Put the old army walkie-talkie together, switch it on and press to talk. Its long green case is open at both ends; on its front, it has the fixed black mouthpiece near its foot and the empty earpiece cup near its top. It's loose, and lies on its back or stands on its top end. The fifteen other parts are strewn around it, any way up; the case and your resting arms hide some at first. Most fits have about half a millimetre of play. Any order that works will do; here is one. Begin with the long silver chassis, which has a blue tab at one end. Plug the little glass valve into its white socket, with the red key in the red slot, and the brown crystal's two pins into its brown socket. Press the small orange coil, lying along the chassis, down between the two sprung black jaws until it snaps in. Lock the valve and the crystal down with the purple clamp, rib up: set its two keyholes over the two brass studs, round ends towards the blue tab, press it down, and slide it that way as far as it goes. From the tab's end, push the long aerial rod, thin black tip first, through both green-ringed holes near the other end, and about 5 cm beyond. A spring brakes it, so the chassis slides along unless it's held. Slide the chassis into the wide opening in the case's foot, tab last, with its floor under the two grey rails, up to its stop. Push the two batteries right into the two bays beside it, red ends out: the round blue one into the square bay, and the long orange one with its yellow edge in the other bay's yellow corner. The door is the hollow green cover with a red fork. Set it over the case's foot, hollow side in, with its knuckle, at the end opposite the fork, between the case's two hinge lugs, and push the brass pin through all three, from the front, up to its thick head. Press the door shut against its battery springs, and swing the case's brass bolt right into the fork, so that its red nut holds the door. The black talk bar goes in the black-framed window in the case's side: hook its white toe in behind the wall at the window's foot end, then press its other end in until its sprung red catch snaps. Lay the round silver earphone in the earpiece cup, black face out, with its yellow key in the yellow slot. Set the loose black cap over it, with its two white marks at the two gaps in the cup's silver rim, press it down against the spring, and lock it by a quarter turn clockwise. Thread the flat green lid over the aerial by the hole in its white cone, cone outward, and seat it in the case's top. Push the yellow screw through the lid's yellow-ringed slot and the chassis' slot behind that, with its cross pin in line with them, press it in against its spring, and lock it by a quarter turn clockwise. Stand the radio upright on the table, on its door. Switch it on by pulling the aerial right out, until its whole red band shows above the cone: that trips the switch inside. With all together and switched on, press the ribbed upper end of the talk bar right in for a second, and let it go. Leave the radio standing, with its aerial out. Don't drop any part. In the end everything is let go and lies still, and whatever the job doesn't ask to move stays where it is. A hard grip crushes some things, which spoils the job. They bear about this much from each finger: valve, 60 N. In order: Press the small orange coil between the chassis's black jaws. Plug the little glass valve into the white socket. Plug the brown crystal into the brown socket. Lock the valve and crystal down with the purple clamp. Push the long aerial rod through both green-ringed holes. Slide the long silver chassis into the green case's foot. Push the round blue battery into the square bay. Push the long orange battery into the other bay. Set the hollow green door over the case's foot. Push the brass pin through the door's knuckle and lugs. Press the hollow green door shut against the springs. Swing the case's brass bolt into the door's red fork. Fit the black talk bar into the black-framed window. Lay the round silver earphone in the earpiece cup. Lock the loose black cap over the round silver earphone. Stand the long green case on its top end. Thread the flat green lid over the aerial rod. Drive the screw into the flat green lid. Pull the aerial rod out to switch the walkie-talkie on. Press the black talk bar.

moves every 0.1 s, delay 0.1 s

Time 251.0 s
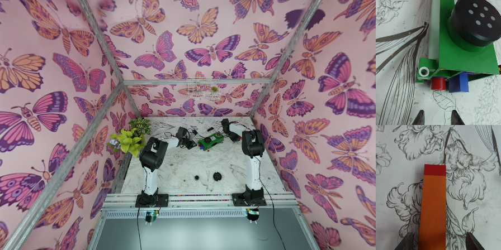C550 R609715395568571515529493404055 L515710377571567522550475417027

R504485508507501498500
R501488505504501499500
R500492502
R499497501
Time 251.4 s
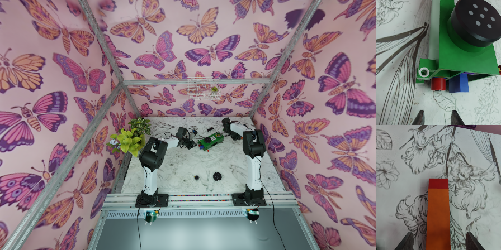C550 R610711397570569518527498404055 L515710377571567522550475417027

hold
hold
hold
R499501499
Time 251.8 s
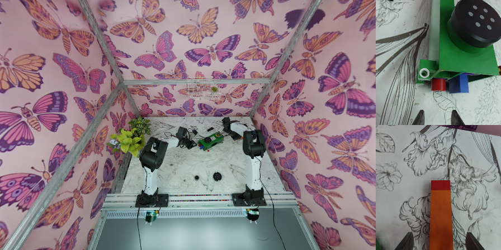C550 R610711397570569519527499404055 L515710377571567522550475417027

R499501498
R499502498
R499502499
hold
